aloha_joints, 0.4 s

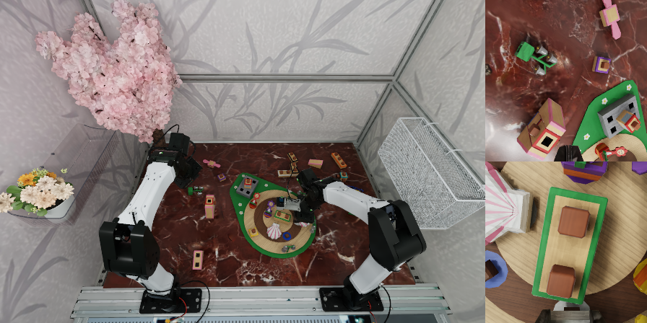R joints 21 97 61 -48 -13 -57, 280 -154 44, 3 25 -97, 98 -18 -2, 27. L joints -7 91 85 -58 4 -51, 378 246 189, 42 -13 -90, 61 -69 39, 0. Camera -128 68 882, 64 -1 -77, -1 -100 0
[-0.127, 1.589, 1.488, -1.013, 0.072, -0.899, 0.00, 0.371, 1.689, 1.071, -0.830, -0.226, -1.002, 0.29]

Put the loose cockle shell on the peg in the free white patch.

[-0.127, 1.589, 1.488, -1.013, 0.072, -0.899, 0.00, 0.360, 1.668, 1.041, -0.805, -0.223, -1.005, 0.00]
